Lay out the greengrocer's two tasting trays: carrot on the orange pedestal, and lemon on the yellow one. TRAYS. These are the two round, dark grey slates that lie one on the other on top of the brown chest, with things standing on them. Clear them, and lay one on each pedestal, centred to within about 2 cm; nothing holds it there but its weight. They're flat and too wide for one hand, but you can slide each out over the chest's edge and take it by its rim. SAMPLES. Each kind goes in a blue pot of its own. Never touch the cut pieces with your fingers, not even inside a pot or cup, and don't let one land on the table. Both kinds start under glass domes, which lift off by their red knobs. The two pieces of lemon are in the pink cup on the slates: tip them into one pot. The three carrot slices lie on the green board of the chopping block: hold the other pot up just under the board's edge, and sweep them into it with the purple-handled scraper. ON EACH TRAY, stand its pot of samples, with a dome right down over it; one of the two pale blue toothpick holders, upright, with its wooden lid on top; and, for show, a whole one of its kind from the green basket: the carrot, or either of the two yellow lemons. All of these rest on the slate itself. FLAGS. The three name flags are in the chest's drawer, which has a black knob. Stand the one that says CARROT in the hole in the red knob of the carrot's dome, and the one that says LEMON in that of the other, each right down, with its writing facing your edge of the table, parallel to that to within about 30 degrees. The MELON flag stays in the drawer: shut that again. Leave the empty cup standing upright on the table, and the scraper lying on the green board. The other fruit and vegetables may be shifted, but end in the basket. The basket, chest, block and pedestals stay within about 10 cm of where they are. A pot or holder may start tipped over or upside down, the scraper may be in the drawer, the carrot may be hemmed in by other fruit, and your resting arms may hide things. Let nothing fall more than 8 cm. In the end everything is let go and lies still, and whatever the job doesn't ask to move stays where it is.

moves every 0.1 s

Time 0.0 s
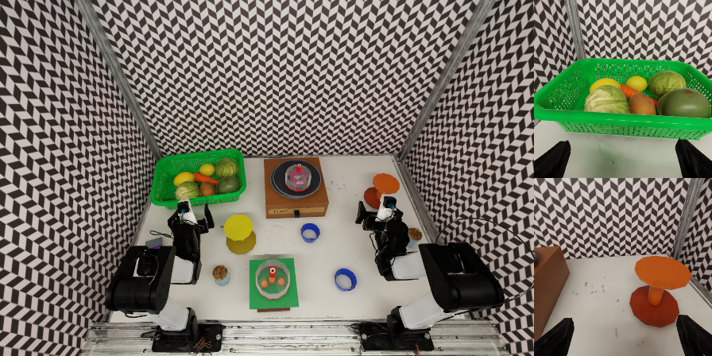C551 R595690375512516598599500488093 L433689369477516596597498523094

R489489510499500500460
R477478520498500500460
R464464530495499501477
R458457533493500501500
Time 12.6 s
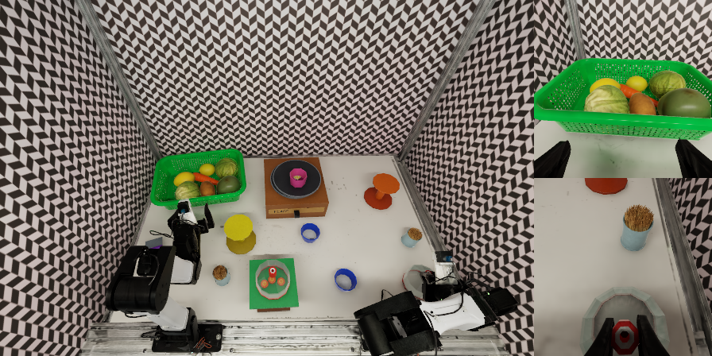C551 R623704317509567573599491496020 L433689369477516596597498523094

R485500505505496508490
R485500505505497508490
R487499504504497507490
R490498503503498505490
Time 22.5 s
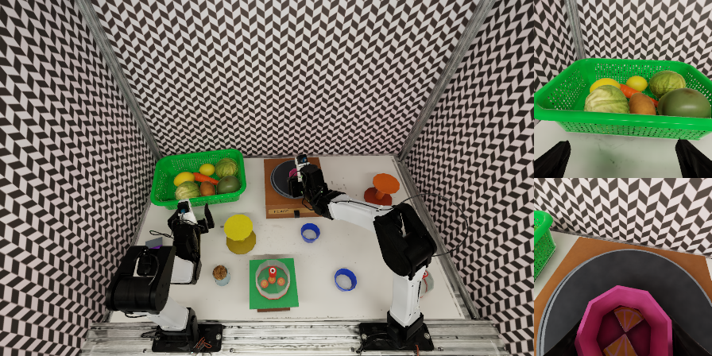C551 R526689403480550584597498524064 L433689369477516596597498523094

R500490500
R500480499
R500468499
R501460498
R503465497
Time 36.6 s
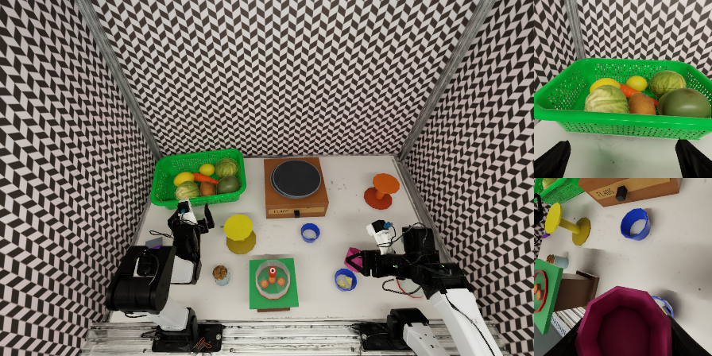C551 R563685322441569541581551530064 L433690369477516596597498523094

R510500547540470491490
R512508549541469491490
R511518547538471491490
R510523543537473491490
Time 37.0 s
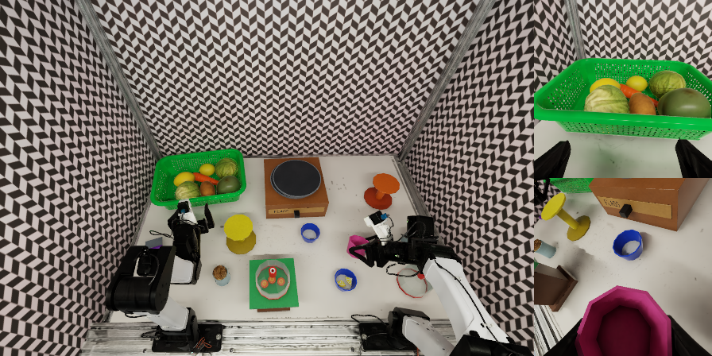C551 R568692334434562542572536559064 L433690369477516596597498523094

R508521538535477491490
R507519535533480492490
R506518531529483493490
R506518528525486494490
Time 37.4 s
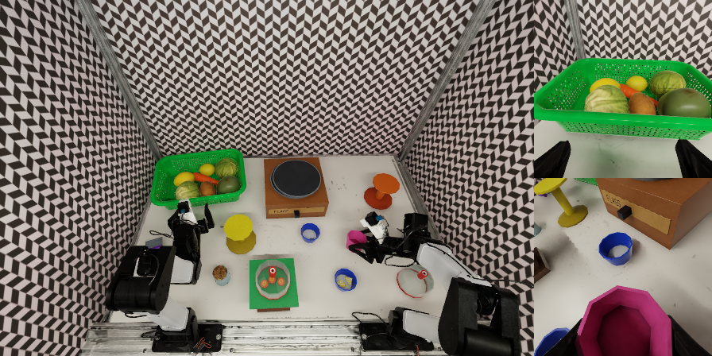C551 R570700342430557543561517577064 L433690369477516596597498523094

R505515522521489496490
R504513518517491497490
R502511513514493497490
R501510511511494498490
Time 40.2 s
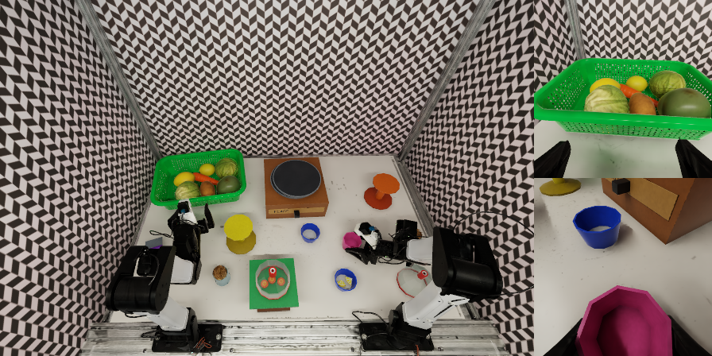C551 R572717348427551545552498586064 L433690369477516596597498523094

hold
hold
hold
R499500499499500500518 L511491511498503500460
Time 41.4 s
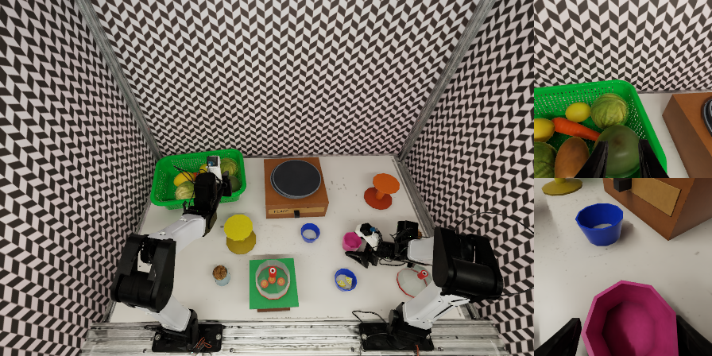C551 R573718346427552545552501585080 L462673398508532594600496493027

R514483496 L567524534477521498500
R513481496503499500500 L568526531478522498500
R512481494503498500500 L569527529478523498500
R511482493 L569529525478523498500
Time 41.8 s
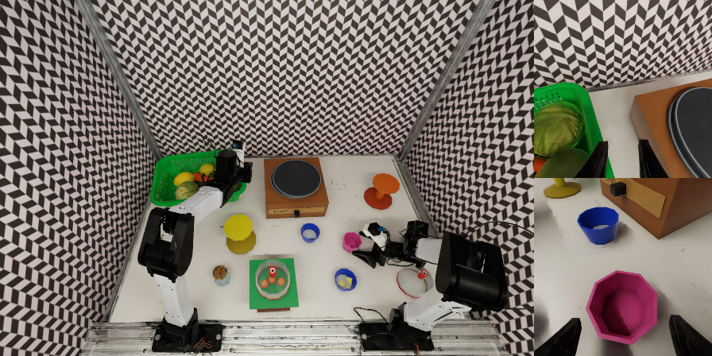C551 R578714345427551546553499585080 L484677412528547584596491473027

R510481493 L568530520478524498500
R510478495504497499500 L564530512479522498500
R509474497507497498500 L560528507481520499500
R507468503514495497500 L539523498485514500500
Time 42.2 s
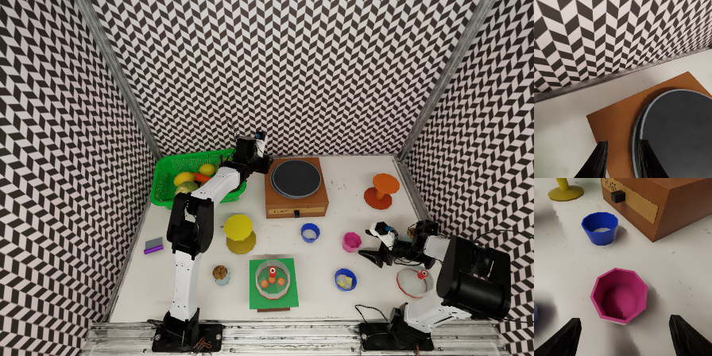C551 R581708344428550547552495585080 L503683421545557568588482457027

R505464508519493495500 L521518492489509501500
R504464515523492494474 L506514489493505501500
R503464519526492493474 L503508494496503501500
R502467523529492493486 L502505497498502501500
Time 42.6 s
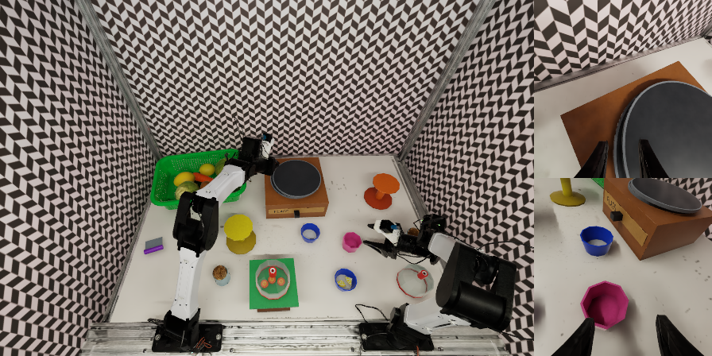C551 R583700348427544552546476586055 L507686419548562562586479454027

R501467527532491492500 L501504497
R499470534536491491500 L501503499
R497471539538490489500
R494477540539490489500
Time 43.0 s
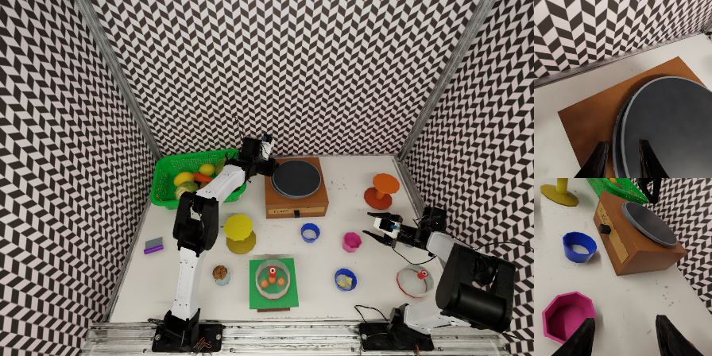C551 R582694356425533557535447577055 L507687418548563561586479453027

R494483540537491490500
R493488539535492491500
R492491537534492491500
R490493536534493491500
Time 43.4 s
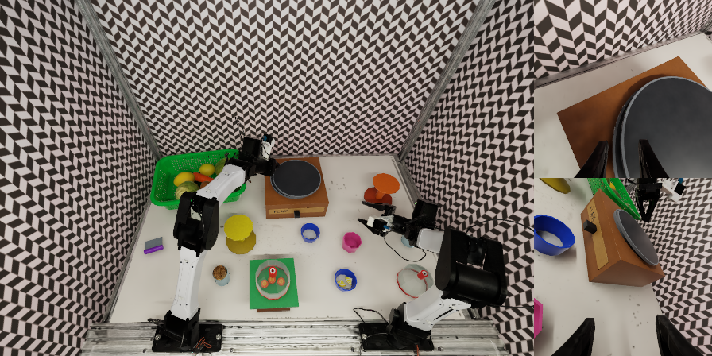C551 R579694366421521558524424560055 L507687418548563561586480453027

R490493536534493491500
R488493537536493491500
R488492538537493491500
R487489540540493490500
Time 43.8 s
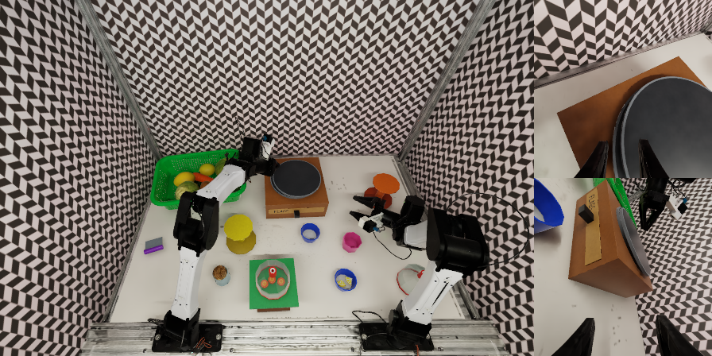C551 R575698375417511555514409539055 L507687418548563561586480453027

R486488539541494490500
R487488535538495491500
R487489530535495492500
R493487520525498495500
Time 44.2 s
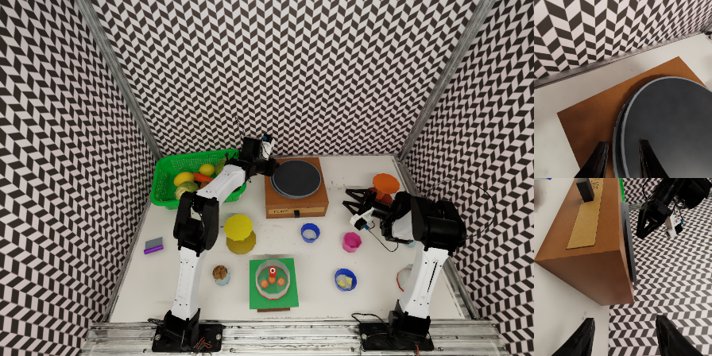C551 R570699385413501550505401510055 L507687418548563561586480453027

R497487512518500496500
R499489506511501498500
R500492505507502499500
R500494506505502499500
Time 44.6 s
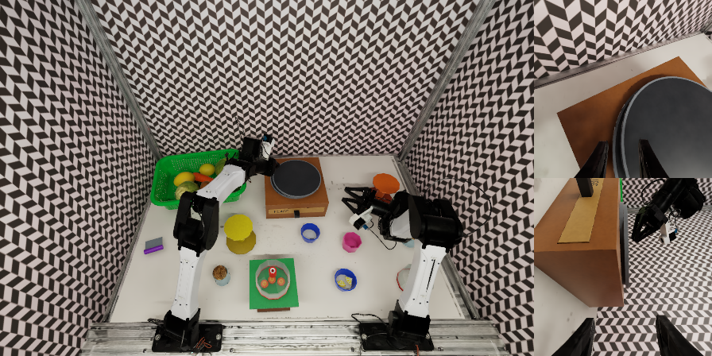C551 R570697386412498548503400501055 L507687418548563561586480453027

R501495506504502499500
R500496506503502500500
R500498505502502500500
R500500503
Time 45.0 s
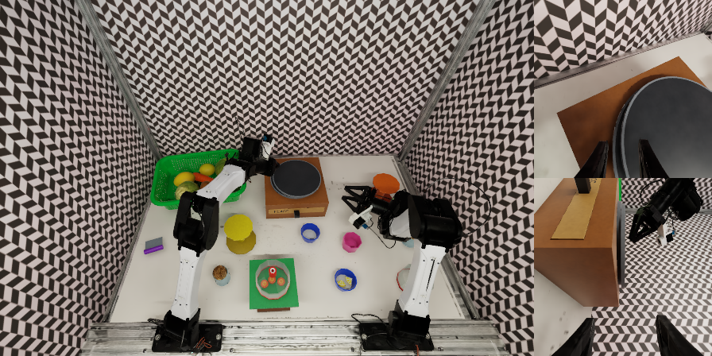C551 R569696387412497548503400498055 L507687418548563561586480453027

R501501503
R502501502
hold
hold
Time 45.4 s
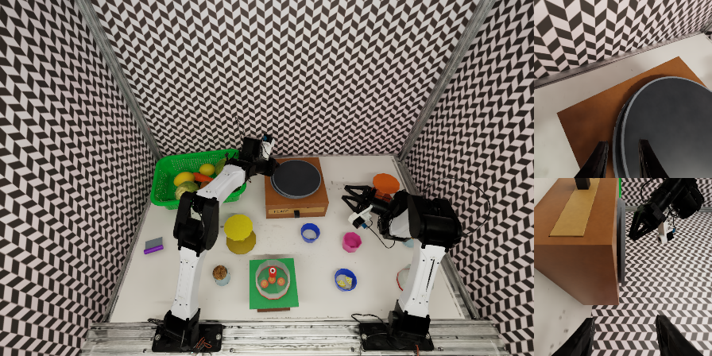C551 R570696387413496549503400497055 L507687418548563561586480453027

hold
hold
L502509501
L504519501
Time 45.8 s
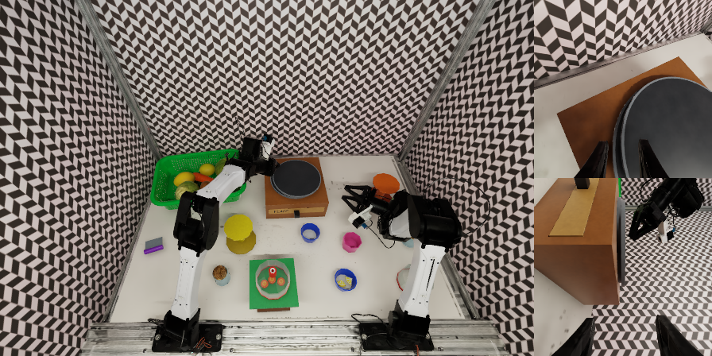C551 R570696387413496549503400498055 L508687419548563561586480453027

L502526498497500500500
L498532493494500501500
L496527491494500502500
L497520492495500501500
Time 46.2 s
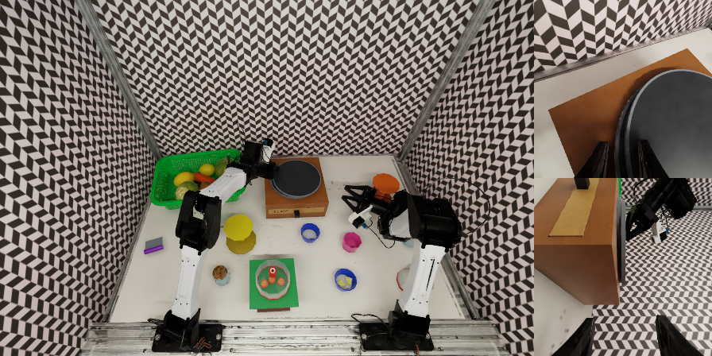C551 R570696387413496549503400498055 L508692419548564560586479453027

L499515492496500501500
L500515491496500501500
L508515487496500501500
L515515482495500502500
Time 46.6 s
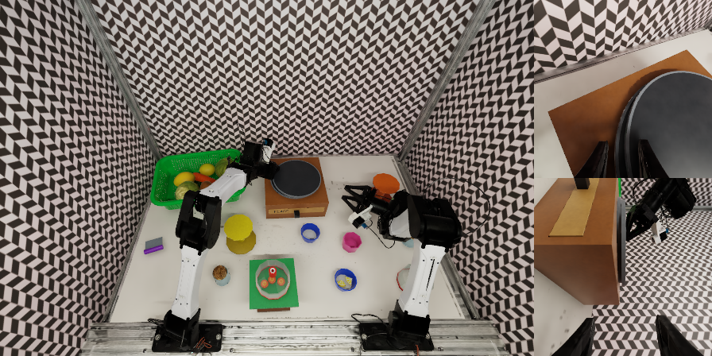C551 R570696387413496549503400498055 L508692419548563561586479453027

L523515478495500502500
L528515474494500502500
L528516472494500502500
L525516472494499502500
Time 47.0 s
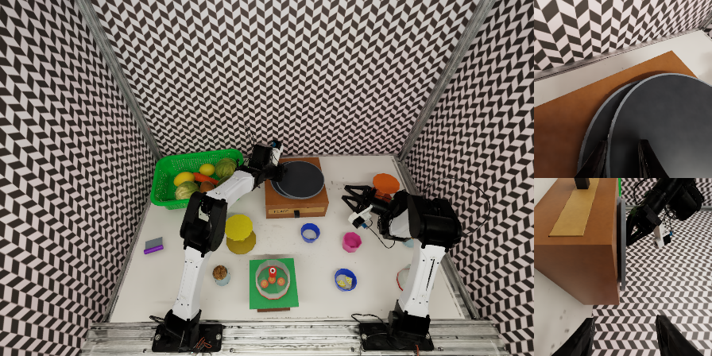C551 R570696387413496549503400498055 L516692416549562562586480453027

L525516471493499502500
L526516468492500503500
L520516471492501503500
L511516475492501503500
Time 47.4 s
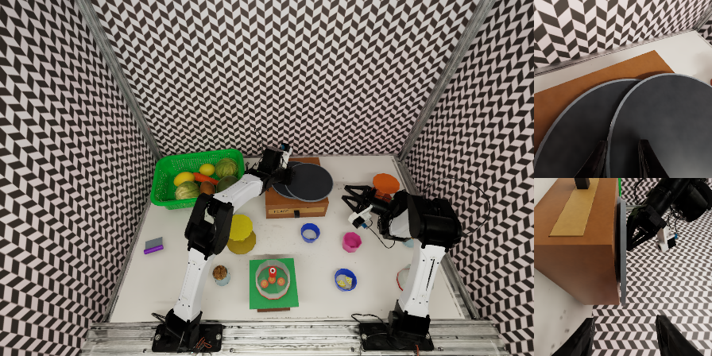C551 R570696387413496549503400498055 L524692413549561562586480453027

L503501483494500502500
L500487489497500501500
L489471495
L479455501
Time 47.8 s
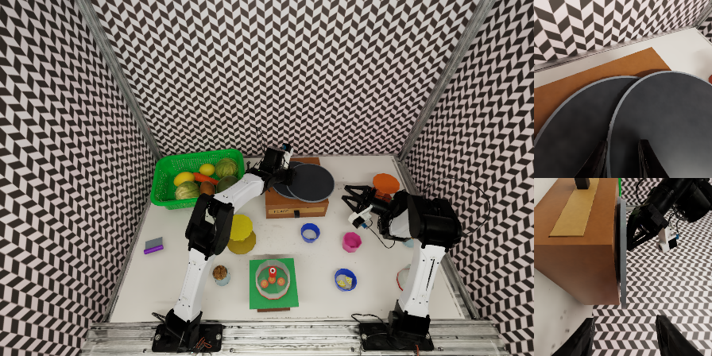C551 R570696387413496549503400498055 L524691412548563561586480453027

L481457502
L485465500
L488481495
L493488492
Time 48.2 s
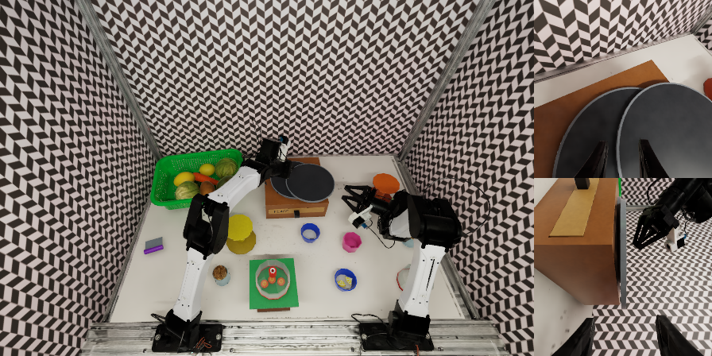C551 R570696387413496549503400498055 L522685414548564560586479453027

L495485493
L496484494
L496483496
L496485498
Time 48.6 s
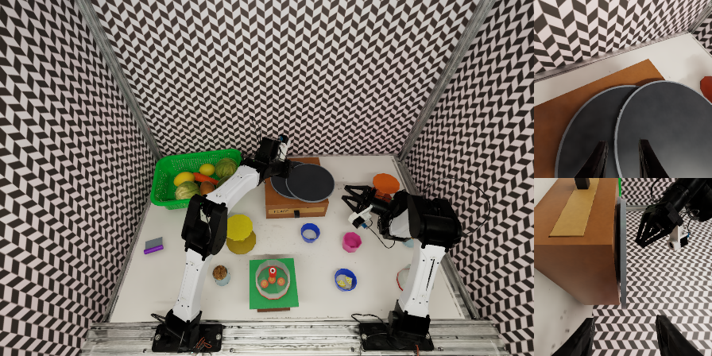C551 R570696387413496549503400498055 L521682412549564560585479452027

L497493499
L497502500
L498508500
L499508500
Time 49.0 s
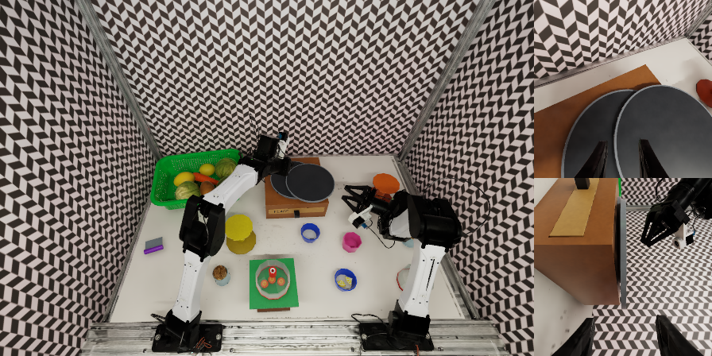C551 R570696387413496549503400498055 L521679412549563561585479452027

L500508500
L500506500
L500506500
L500505500
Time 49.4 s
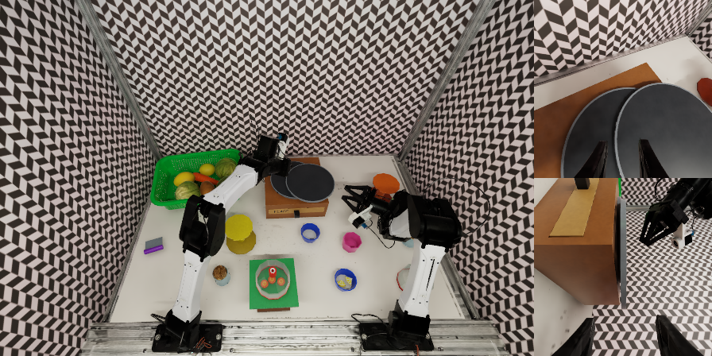C551 R570696387413496549503400498055 L520680412549563560585479452027

L500504501
L501502501
L501502501
L500502501
L501502501
L501502501
L501502501
L500502501
L501502501
R492500513 L500502501
R484499525
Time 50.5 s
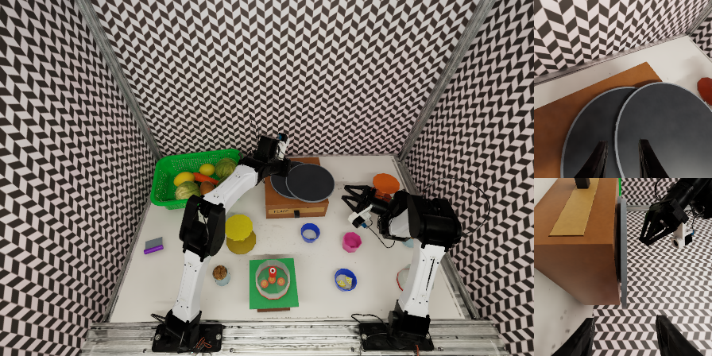C551 R569696389413497549503400499055 L520680412549563560585479452027

R474499531
R468498529
R473500522
R480501518500504500500
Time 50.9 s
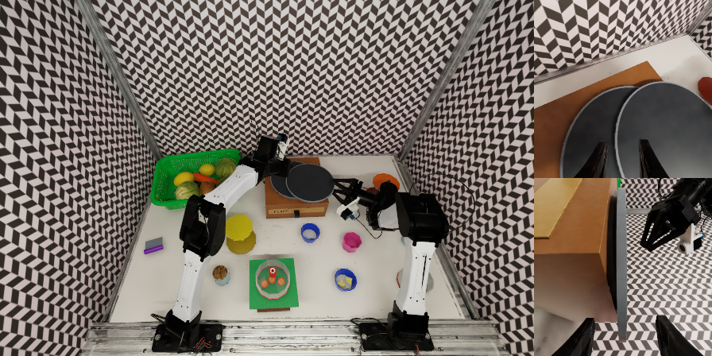C551 R559696395412496546503400499055 L520681412549564560585479452027

R491500514500504500486
R498500510501504500486
R501498507501503499492
R500498506502502499500
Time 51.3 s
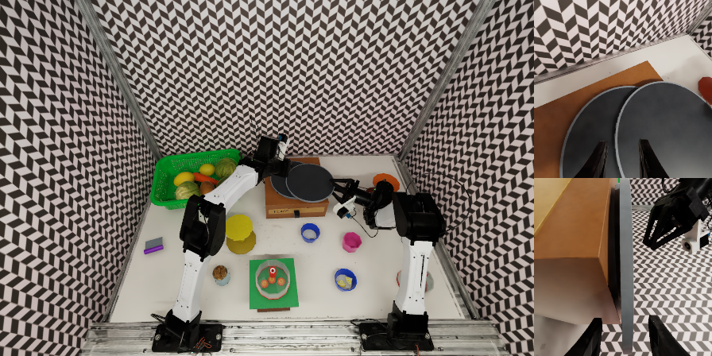C551 R557697397412497548503400500041 L520681412549564560585479452027

R500497505
R500496505503502500500
R500497504502502500483
R500498503502501500483
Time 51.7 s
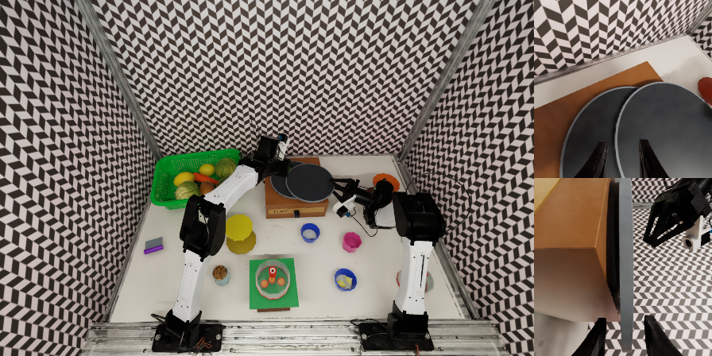C551 R558697398413497549503400500029 L520681412549563560585479452027

R499498501501500500491
R499498500
hold
hold
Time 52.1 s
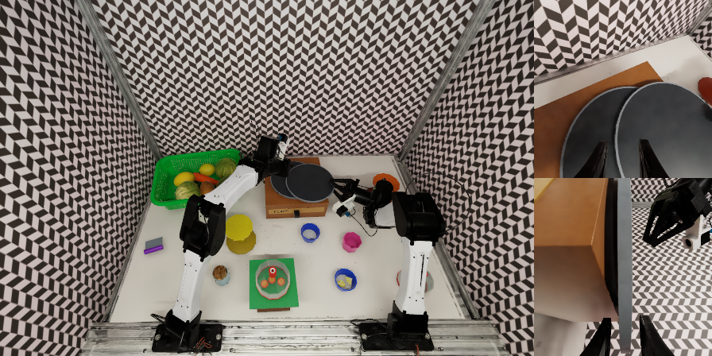C551 R558697399413497550503400499025 L520681412549563560585479452027

R499499499501500500476
R499499499501500500476
R500499500500500500492
R500499500500500500495
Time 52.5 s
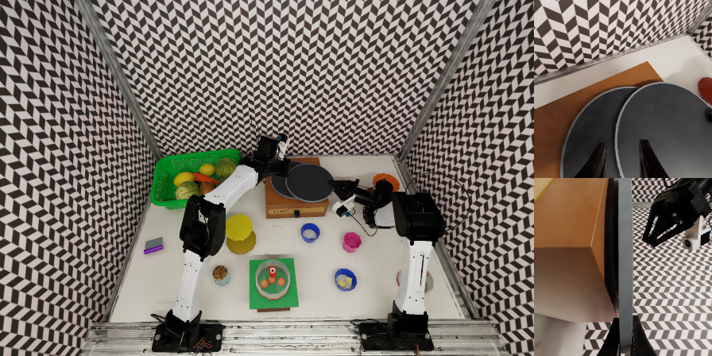C551 R557696399413497550503400499006 L520681412549563560585479452027

R500499500500500500495
R500499500500500500495
R501488499
R501475499
R501464499
R501453498
R501460498
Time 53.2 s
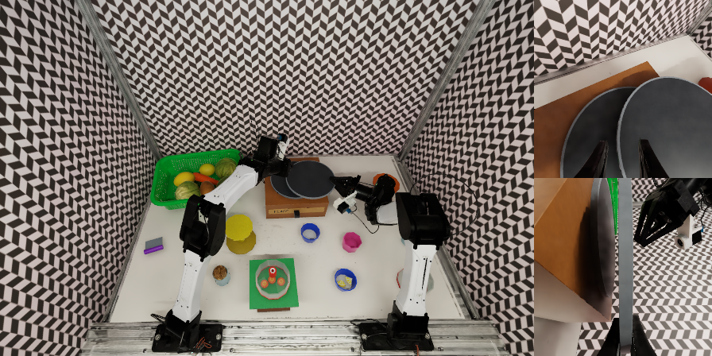C551 R557690399413497550503400500006 L520681412549563560585479452027

R501473498
R502486499
R502491499
R502489499
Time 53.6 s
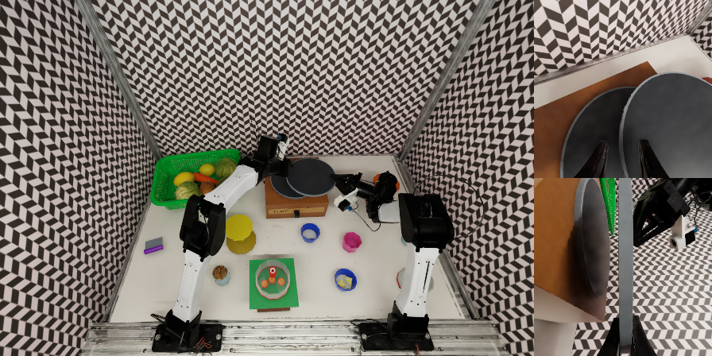C551 R557688399413498550503400501007 L520681412549563560585479452027

R501488499
R501488499503500500495
R501491499
R500495499
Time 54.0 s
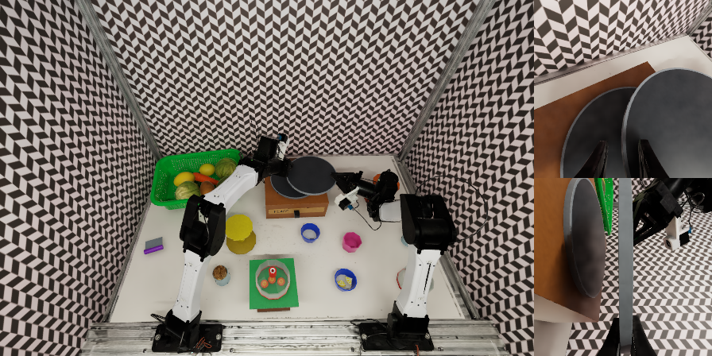C551 R557685399413497550503400499007 L520681412549563560585479452027

hold
hold
L489491489500499501500
L478482479499497503500
L464471467498495507500
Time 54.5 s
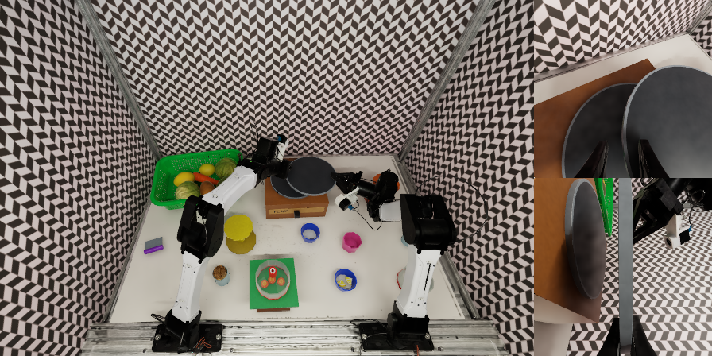C551 R557685398413497549503400499007 L518680409548564560586480453027

R501498501 L454459460498494509500
R485496494 L450449458499493511500
R470493487500499500495 L449448456499492513500
R453490478500495499495 L446452455497491515500
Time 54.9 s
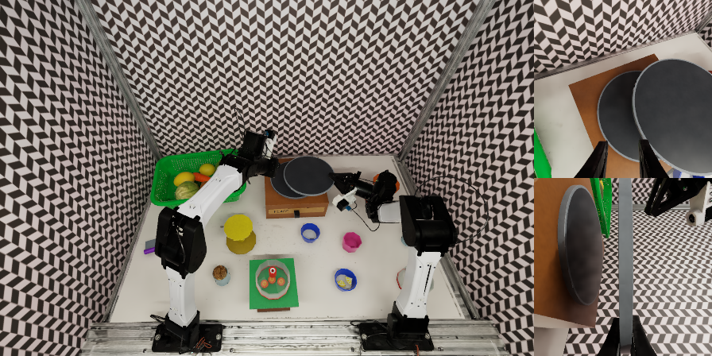C551 R553682396412496548503400498007 L505665399538568563590487460027

R442487474500491498495 L443459452495491517500
R441489473498488497495 L441460450495494514500
R444494474496488496495 L441454450496496509500
R445498474495487495495 L445450450498498506500
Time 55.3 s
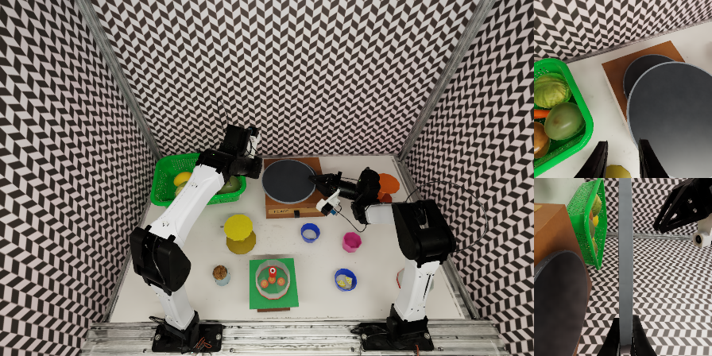C551 R533675385406496534502400495007 L489653387526573563594495467027

R444499474495486494495 L451450451499500504500
R446499475496485494495 L470467463499502503500
R448499476497485495495 L486484474498503502500
R452503476497486495495 L497497483497503501500
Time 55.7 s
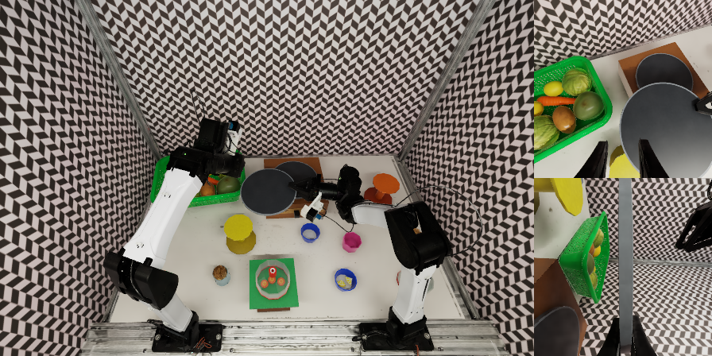C551 R515673376402501518499400497007 L479642379523573564595498468027

R454508475496486495495 L500501488497503501500
R456513475496487495495 L500499490498502500500
R458517475496488495495 L500498491
R461524477496491496495 L500497492
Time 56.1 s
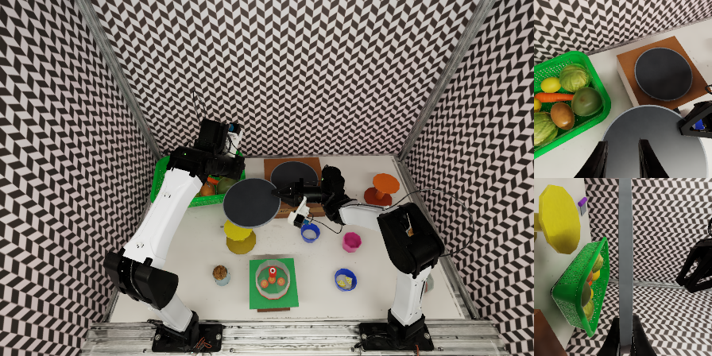C551 R501672366400503505497400496007 L479643378524575562594497467027

R463530479496493496495 L500496494
R469539485495496496495 L500495495
R474542490496498497495 L500495497
R483541496498500498495 L500497499
